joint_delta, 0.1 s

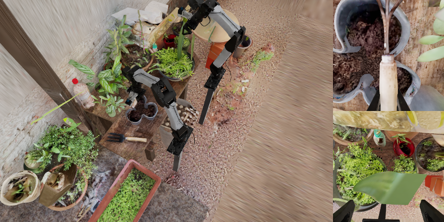R joints -12 76 97 -84 -7 -11, 273 -307 314, 47 3 -88, 2 -100 -2, 95. L joints -16 114 93 -73 -11 -110, 358 202 100, 0 20 -98, 100 6 1, 22. Camera -176 762 1361, 23 -41 -88, -87 -49 0

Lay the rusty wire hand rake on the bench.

L500487524456503501478
